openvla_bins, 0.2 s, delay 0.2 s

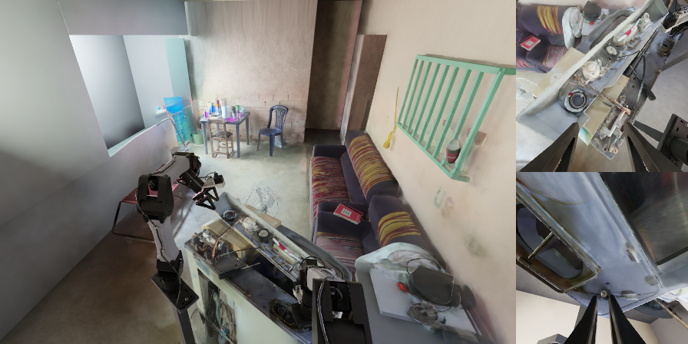R 161 512 795, -1 89 46, 98 -9 19, 16. L -188 134 1049, 63 71 32, -10 47 -88, 63. Camera 855, 0 -87 -49

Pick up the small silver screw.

128 128 128 128 128 128 0 128 128 128 128 128 128 170
